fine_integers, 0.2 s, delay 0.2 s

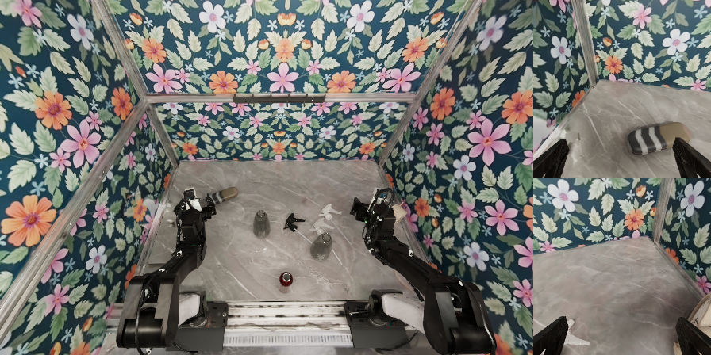R 359 -337 166, 91 -23 -34, -25 -97 -4, 93. L 366 348 189, 95 26 -17, 26 -97 -3, 93. Camera -113 69 903, 64 0 -77, -1 -100 0
35923,-33743,16593,24521,-3506,17344,9280,36565,34793,18936,-22469,-2629,-18920,9280

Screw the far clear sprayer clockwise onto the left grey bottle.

35698,-31260,14557,27320,-1202,12556,8266,34326,30468,17722,-25068,869,-17410,9280
